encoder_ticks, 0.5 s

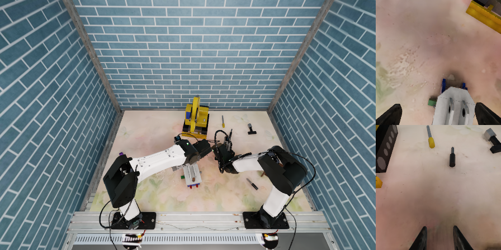R joints 37 102 40 12 39 35, 362 -166 44, 77 -21 -60, -23 -97 4, 34. L joints -55 97 76 -63 -29 -78, 255 84 140, 46 19 -87, 41 -91 1, 91. Camera -130 62 874, 64 -1 -77, 0 -100 1
2470,3207,2503,2181,2493,2443,34,1424,3152,2915,1335,1716,1164,91

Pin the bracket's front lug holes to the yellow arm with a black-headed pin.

2359,3294,2592,2297,2468,2359,34,1295,3133,2880,1332,1577,1062,92
